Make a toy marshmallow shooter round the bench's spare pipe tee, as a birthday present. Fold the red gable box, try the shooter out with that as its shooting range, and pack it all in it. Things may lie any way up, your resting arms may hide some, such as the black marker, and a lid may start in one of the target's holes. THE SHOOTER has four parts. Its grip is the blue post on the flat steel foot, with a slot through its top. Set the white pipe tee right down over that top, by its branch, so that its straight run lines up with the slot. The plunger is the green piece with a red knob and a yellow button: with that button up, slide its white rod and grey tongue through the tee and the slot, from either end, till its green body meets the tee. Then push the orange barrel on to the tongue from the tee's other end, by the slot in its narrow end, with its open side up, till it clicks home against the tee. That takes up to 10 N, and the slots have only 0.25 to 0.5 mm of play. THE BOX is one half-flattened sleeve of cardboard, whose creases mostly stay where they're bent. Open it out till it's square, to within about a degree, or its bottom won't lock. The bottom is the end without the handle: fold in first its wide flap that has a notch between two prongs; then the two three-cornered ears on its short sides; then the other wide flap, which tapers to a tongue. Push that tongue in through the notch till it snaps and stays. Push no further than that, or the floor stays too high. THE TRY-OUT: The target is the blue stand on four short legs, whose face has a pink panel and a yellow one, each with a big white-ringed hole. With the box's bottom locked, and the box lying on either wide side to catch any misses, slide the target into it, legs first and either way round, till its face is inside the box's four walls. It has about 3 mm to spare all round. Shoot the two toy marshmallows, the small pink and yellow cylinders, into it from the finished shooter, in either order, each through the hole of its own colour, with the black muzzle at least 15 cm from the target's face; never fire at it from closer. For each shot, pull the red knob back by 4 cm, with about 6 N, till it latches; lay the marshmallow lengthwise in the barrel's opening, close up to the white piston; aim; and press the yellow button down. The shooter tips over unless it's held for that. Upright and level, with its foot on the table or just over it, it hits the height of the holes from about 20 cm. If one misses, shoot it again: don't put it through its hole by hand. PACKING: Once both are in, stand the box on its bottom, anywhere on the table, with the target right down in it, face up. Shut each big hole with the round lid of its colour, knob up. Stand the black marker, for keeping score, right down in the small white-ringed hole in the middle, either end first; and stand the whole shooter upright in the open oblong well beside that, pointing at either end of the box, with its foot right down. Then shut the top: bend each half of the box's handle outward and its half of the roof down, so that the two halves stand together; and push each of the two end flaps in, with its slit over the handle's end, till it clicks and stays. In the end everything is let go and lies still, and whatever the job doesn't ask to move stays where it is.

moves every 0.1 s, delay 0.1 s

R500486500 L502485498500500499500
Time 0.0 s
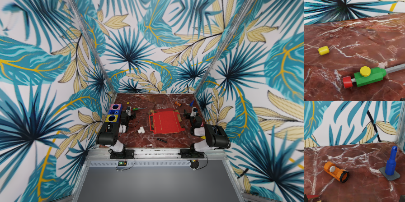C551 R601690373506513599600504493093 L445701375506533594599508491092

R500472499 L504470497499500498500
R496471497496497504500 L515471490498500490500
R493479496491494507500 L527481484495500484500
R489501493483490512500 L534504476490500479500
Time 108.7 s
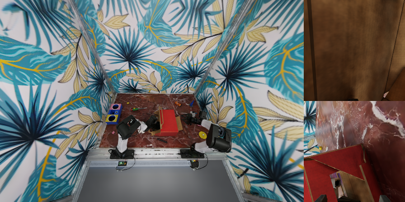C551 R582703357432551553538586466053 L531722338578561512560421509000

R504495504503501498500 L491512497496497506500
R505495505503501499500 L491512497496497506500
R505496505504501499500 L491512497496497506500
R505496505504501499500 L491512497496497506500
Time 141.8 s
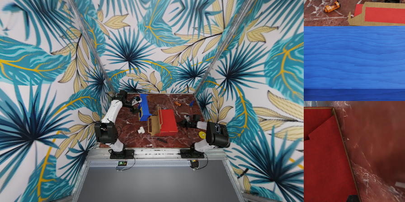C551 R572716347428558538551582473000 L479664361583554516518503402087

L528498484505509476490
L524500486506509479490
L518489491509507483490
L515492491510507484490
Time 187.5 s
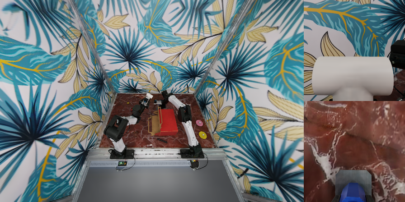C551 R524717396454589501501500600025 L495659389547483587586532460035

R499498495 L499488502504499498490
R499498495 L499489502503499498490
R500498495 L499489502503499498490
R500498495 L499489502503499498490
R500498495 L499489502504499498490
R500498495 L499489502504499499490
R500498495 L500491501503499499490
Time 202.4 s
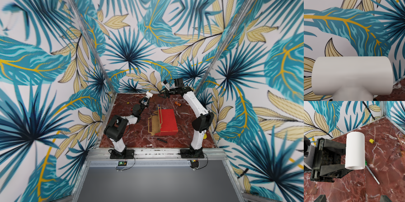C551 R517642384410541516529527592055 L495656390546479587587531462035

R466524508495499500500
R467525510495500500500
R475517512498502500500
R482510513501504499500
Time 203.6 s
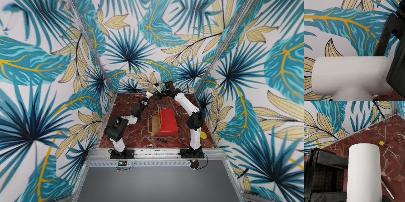C551 R500651384409540510525534591055 L494656390545479587587531462035

R495505511502503498500
R497505511502503498500
R498505510501503498500
R499505509501503498500
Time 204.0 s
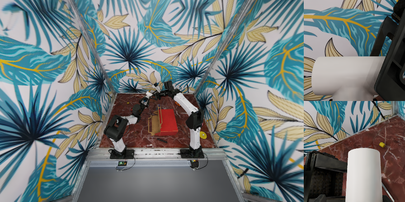C551 R499652385409539510525533591055 L494656390545479587587531462035

R499505509501503498500
R499505509501503498500
R499505509501503498500
R499505509501503498500
R499505507501503498500
R500504504
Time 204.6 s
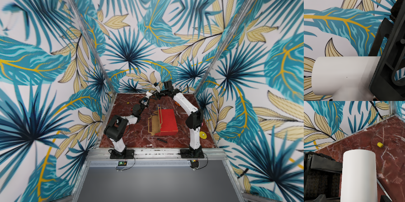C551 R499652386409540512527532591055 L494656390545479587587531462035

R500502502
hold
R500500501500500500460
R500500501500500500460
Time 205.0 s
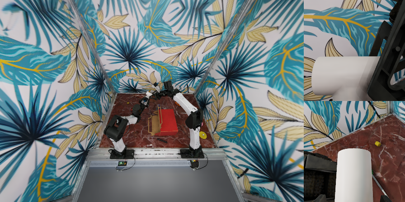C551 R499653387410541513528532591046 L494656390545479587587531462035

R500500501500500500464
R499500500500500500468
R499500500500500500468
R500500500500500500468
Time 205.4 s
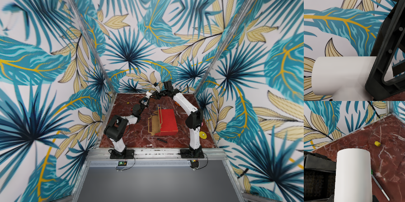C551 R499653387410541514528532590033 L495656390545479587587531462035

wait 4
L500500499500500500521
L500500500500500500521
L500500500500500500519
hold
hold
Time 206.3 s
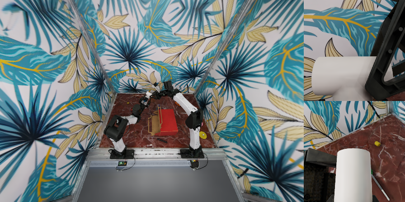C551 R499653387410541514528532590033 L495656390545479587587531462054

hold
L496502492
L492504484
L489506478
L488502476
L488494478503500498500
L491490484504500498500
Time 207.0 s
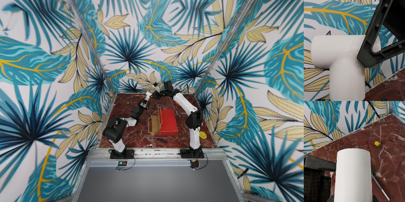C551 R499653387410541514528532590033 L492660385546482587587531461055

L492492487503500499500
L493494488
L492496486
L492496486
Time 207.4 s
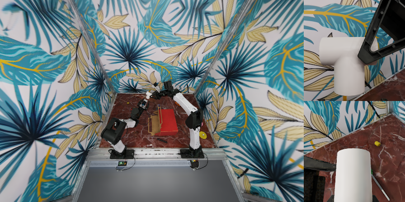C551 R499653387410541514528532590033 L491659382546481587587531461055

L492496486
L493496487
L494495489
L495495492
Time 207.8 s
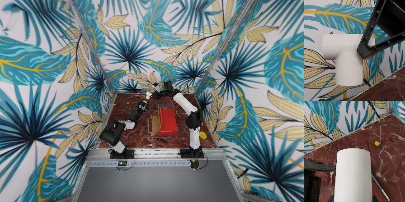C551 R499653387410541514528532590033 L490660379546481587587531461055

L496495494
L496495494
L496496494
L496496494
L496496494
L497496494
L497496494
L496496494
L496496494
L497496494
L496496494
R509511503503496497490 L496501496498505500500
R519522506505493493490 L496507497494510501500
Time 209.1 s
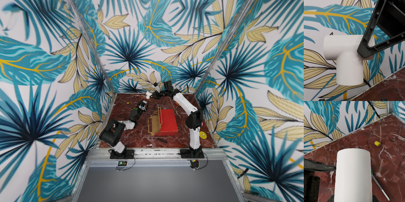C551 R499653387410542513528532591033 L490660379546481587587531461055

R522525507506492492490 L496509497492511502500
R529530507507491490490 L498513498489514502500
R532531505508489489490 L502515497487516502500
R526525502507489491490 L502512498488515501500
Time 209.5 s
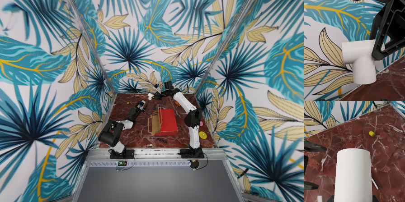C551 R504661390413549511526525593033 L488663380554488583582531452055

R527527501507487490490 L503511498488516501500
R529530500507486490490 L504511497488517502500
R527528499507487490490 L503511497488515502500
R529532498506487489490 L502514497487516502500
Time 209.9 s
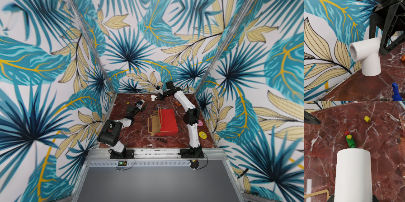C551 R512669393418556507518515597033 L487667381565498576574527438055

R532533500507488488490 L503518497485517502500
R531530502507489489490 L501518497486515502500
R530530501506489489490 L502521497485515502500
R527527501505490490490 L502524496485515503500
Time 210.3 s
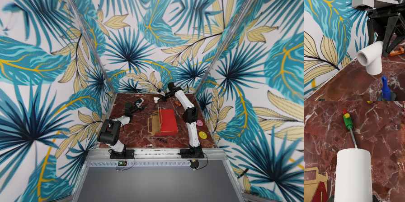C551 R520678395423564503509506599033 L487668381574506567564522427055

R525524499504491491490 L501523497486514503500
R521520497503493492490 L500519496489512503500
R515512496501495495490 L500519496489513503496
R509507495500496497490 L500520496488513503500
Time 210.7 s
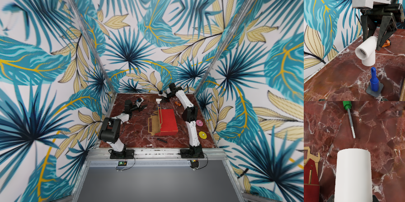C551 R526685397428569502503500600033 L487673382581514557555515418054

R507505495499498498490 L499519497488513503500
R506504496 L499517495490511502500
R506504496497499498490 L499517494490510502500
R506504496497499499490 L499517494490510502500
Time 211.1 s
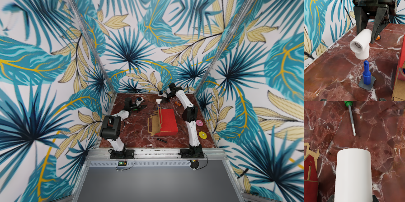C551 R526685397429570502501498600033 L487676383586520547546510412051

R506504495 L498516495490511502500
R506505494497499499490 L498516495490511502500
R506505494497500499490 L498513494491508501500
R506505494497500499490 L498511492493506500500
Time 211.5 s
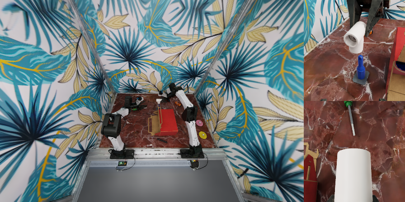C551 R526685397429570502501498600033 L487679384589525538538505408051

R506504494497500499490 L498508491495504499500
R506500495 L498506494496503499500
R506498496 L498505495497502499500
R505499496 L498505496497502499500
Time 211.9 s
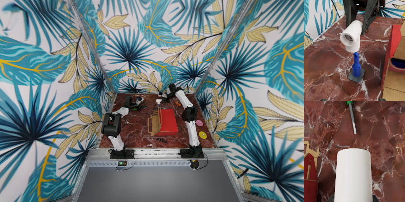C551 R526687397429571501501499600033 L488680383590526535536503407051

R505498495 L498505496497501499500
R505499495 L498505496497501499500
R506498495 L498505496497501499500
R506499495 L498505496497501499500
R506499495 L498505496497501499500
R506499495 L498505497497501499500
R506499495 L498505497497501500500
R506499495 L499505497497501500500
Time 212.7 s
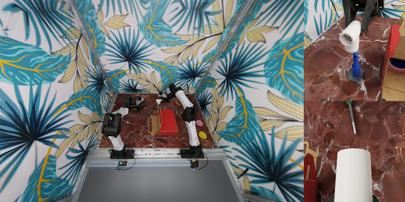C551 R526687397429571501501499600033 L487680383590526535535502407051

R506498495 L499504497
R506499495 L500503498
R506498495 L499503499
R506499495 L499503499
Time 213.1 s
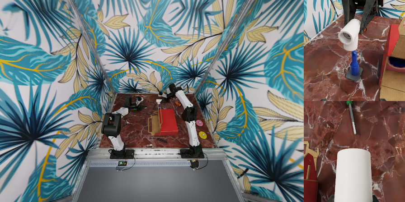C551 R526687397429571501501499600033 L487681382590527534535500406051

R506499495 L499502499
R506499495 L500502499
R506499495
R506499495
R505498495
R503496495
R503494496
R503494496
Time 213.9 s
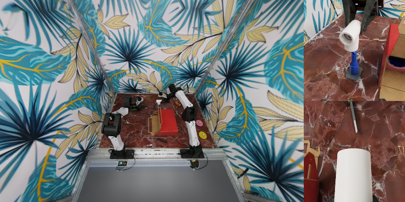C551 R526688397430571500500500600033 L487681382590527534535500406051

R503494497
R503494497
R503494497
R503494497
R503494497
R503494497
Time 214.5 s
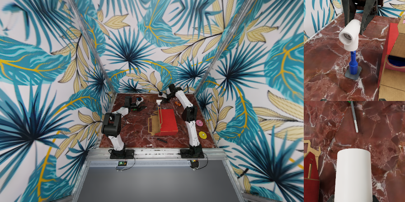C551 R527688396430571500500500600033 L487681382590527533535500406051

R502493497
R502493497
R502493497
R502493497
R502493498
R501494498
R501493498
R501493498
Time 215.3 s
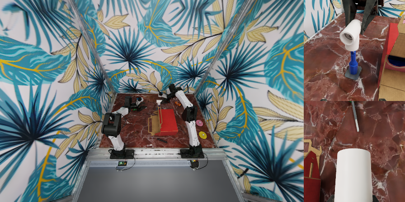C551 R527688396430571499500501600033 L487681382590527533535500406051

R501493499
R501493499
R501496498500500500490
R501499499498500500490
R501499499
R500502500
R499510500496500500490
R499511500496500500490
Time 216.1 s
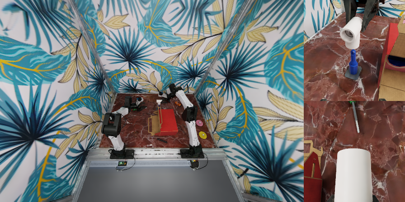C551 R527686396430571499500501600033 L487681382590527533535500406051

R500511500496500500490
R500510500497500501490
R499509501
R499509501
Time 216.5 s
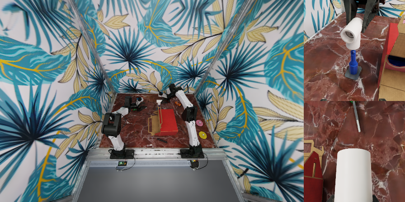C551 R527687395430572499500502600033 L487681382590527533535500406051

R499509501
R499509500
R499509500
R498509500
R498508500
R498508501
R499508501
R499508501
R498508501
R498508500
R498508501
R499508501
R499508501
R499508500
R498508500
R498508500
R498508500
R499508501
R499508500
R499508500
R498508500
R499507500
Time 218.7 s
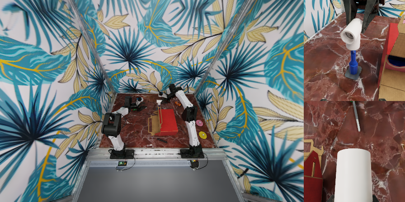C551 R527687395430572499500502600033 L487681382590527533535500406051

R499507500
R499507500
R498507500
R498507500
R499507500
R499507500
R499507500
R498507500
R499507500
R499513500
R499519501
R498523500
R498518502
R498514503
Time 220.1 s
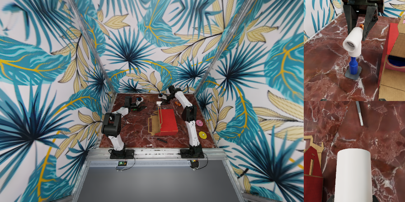C551 R527694395431572496500506600033 L487681382590527533535500406051

R498510503502500502490
R498509502
R498506503503500502490
R499501503503500502490
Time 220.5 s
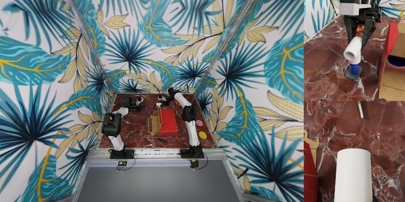C551 R528701395431572495501507600033 L487681382590527533535500406051

R499499502503500502490
R499497502503500502490
R499496502502500502490
R499497502502500502490
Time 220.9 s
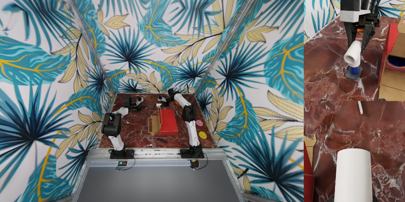C551 R528704395431572496501507600033 L487681382590527533535500406051

R499500502
R499501502
hold
hold
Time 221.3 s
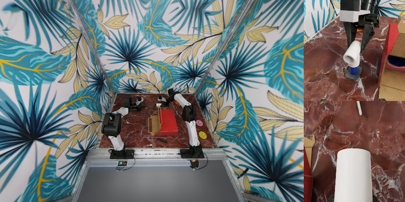C551 R527704396430571496501506600033 L487681382590527533535500406051

R500499501
R500498500
hold
hold
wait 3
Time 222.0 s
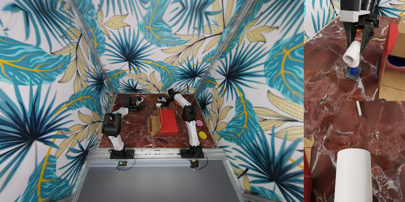C551 R527704396430571497501505600033 L487681382590527533535500406051

hold
hold
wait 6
L488505502499501503500
L477510503498502506500
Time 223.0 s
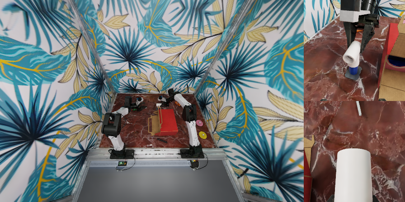C551 R527704396430571497501505600033 L487681382590527533535500406051

L467515504497503509500
L466520499496505510500
L468524493494506510500
L469526489493507510500
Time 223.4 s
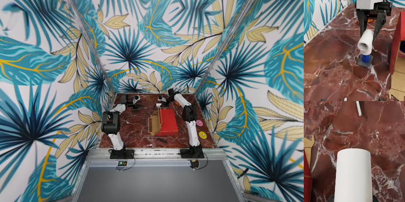C551 R527704396430571497501505600033 L476683387587534534535505406051

L467527488492508510500
L464527489492508511500
L463527488492508512500
L462528486491507513500
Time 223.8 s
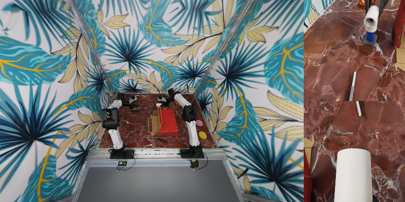C551 R527704396430571497501505600033 L464688390585544530531506405051

L469525484491507511500
L468524484490507511500
L467524485490507511500
L466524487490507512500
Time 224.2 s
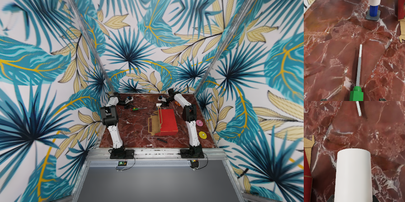C551 R527704396430571497501505600033 L451694392580554526526508404051

L475520484490506509500
L480518483490506507500
L484515483490505506500
L485514485491504505500
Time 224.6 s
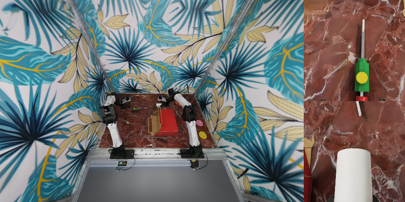C551 R527704396430571497501505600033 L441699393575563522522508403051

L486512485491503505500
L489511485491503504500
L492510487492503503500
L494510486492503502500
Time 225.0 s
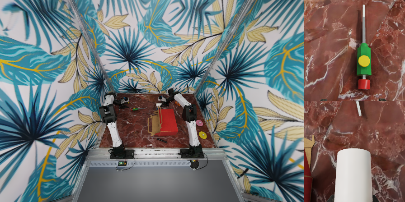C551 R527704396430571497501505600033 L436701393571567520520508402051

L494510486491503501500
L494509486491502501500
L494508487492502501500
L498507485492502500500
